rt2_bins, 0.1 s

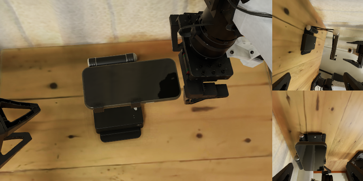R 339 -74 191, -3 25 -97, -100 -8 1, 94. L 289 192 124, 40 -82 -41, 21 -36 91, 94. Camera 55 23 807, 39 -2 -92, -6 -100 0

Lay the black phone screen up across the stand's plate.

0 128 128 128 128 128 128 0 128 128 128 128 128 128 0
